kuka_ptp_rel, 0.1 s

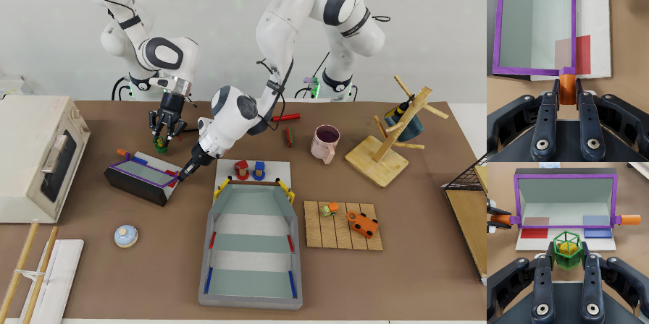R joints 65 -22 -32 -164 -96 127 135, 401 -272 71, 73 -30 -62, -39 -92 -1, 36. L joints -58 36 7 -95 -56 154 116, 519 -190 41, 11 -59 -80, -85 36 -38, 20. Camera 1060 -9 886, -58 1 -82, 1 100 1

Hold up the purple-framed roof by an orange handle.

R: GRIP(0.0)
L: PTP_REL {A1 -0.35, A2 -0.81, A3 0.70, A4 -0.01, A5 1.04, A6 -1.36, A7 -1.51}
L: GRIP(0.0)
